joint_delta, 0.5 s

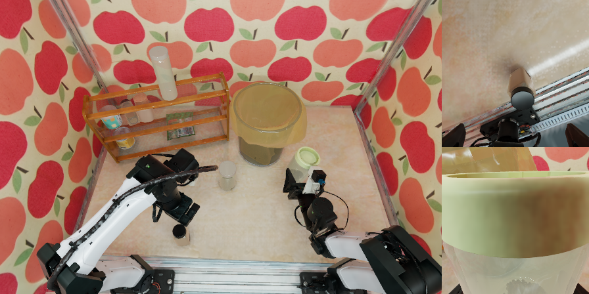R joints 26 79 7 68 20 12, 326 -213 152, 99 9 -4, 9 -98 -18, 77. L joints -37 75 78 -91 -1 -6, 167 183 203, 4 -1 -100, -52 -86 -1, 95. Camera -97 33 919, 57 3 -82, 2 -100 -2

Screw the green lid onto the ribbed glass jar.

R284565560561249434483 L501499499505506492501
